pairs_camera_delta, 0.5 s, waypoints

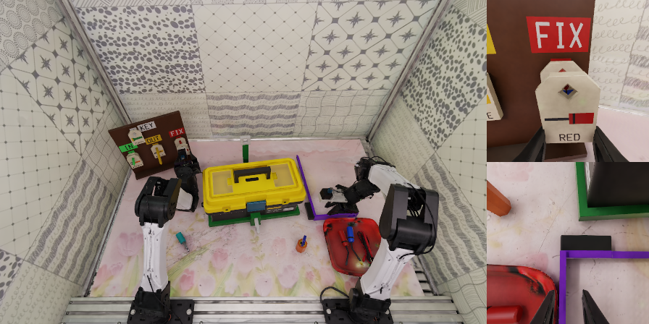R 325 178 911, -52 58 63, -8 -77 64, 28. L -253 -29 1056, -27 -76 59, 96 -22 15, 46. Camera 895, -2 -62 -78

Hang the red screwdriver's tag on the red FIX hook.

R: position x=+0 y=+0 z=+0 rotation rx=-0.1 ry=+0.0 rz=+0.0 grip=-1 | L: position x=-1 y=-4 z=+4 rotation rx=+0.0 ry=+0.2 rz=+0.1 grip=-46
